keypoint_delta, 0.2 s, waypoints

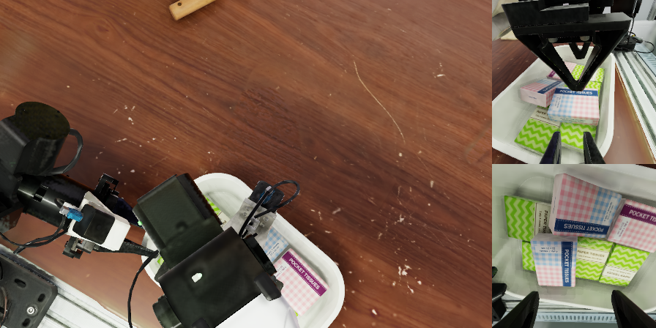R -31 673 2, -4 100 -1, 87 3 -49, 70. L -116 695 49, 87 31 -39, -43 6 -90, 20. Camera 774, 0 98 21, 100 0 0

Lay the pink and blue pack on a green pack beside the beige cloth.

R488498508509500507499500509 L495506496498515503498517513
